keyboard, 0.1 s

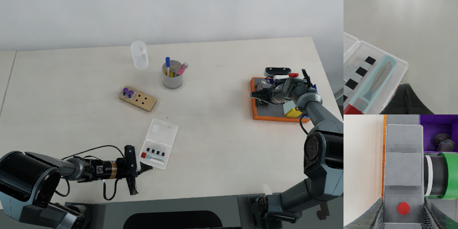R 357 775 395, 2 94 35, 100 0 -5, 36. L -88 813 137, 77 63 14, 18 0 -98, 0. Camera 860, -1 92 39, 100 1 0

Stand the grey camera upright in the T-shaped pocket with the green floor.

R> f2 i1 x36
